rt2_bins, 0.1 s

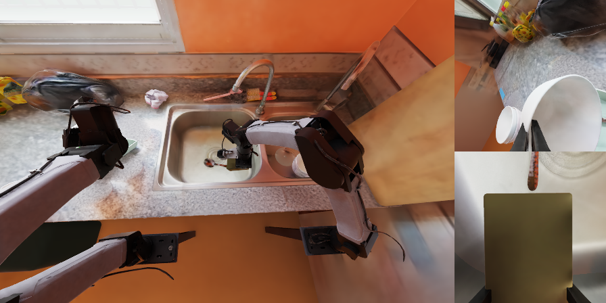R 321 -43 93, 0 -8 -100, 99 -12 1, 57. L 307 486 358, 33 90 -29, 48 -43 -76, 5. Camera 62 56 741, 44 -4 -90, -4 -100 2

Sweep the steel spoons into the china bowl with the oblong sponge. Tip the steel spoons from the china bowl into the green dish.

0 128 128 128 128 128 128 210 132 116 128 124 138 121 255
